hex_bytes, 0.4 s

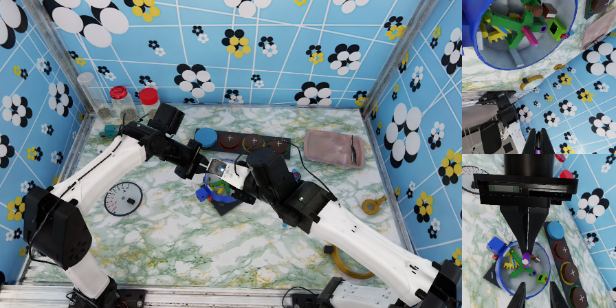R 6 625 370, -54 56 63, 39 -50 78, 22. L -46 674 406, 78 63 -5, 43 -48 76, 5. Camera 884, 1 83 56, 100 -1 0

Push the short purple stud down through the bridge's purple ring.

8047F9806800800800C038068048047FC8067EFFFF
